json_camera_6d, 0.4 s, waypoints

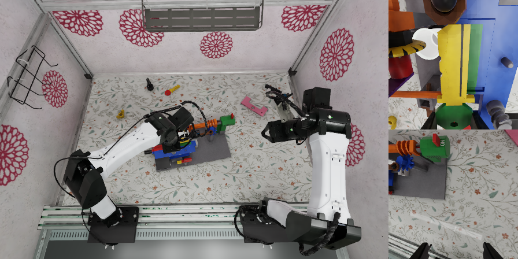R 267 8 699, -29 9 95, 94 -14 30, 48. L -94 52 832, -3 21 98, 19 96 -20, 33. Camera 905, -2 -44 -90
{"right": {"position": [0.267, 0.008, 0.699], "rotation": [-0.155, -0.987, 0.042, 0.945, -0.136, 0.298], "gripper": 0.048}, "left": {"position": [-0.094, 0.052, 0.832], "rotation": [0.981, -0.179, 0.073, 0.190, 0.961, -0.200], "gripper": 0.033}}

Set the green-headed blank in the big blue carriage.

{"right": {"position": [0.267, 0.008, 0.699], "rotation": [-0.154, -0.987, 0.048, 0.946, -0.133, 0.294], "gripper": 0.049}, "left": {"position": [-0.095, 0.051, 0.839], "rotation": [0.981, -0.181, 0.068, 0.191, 0.961, -0.200], "gripper": 0.000}}
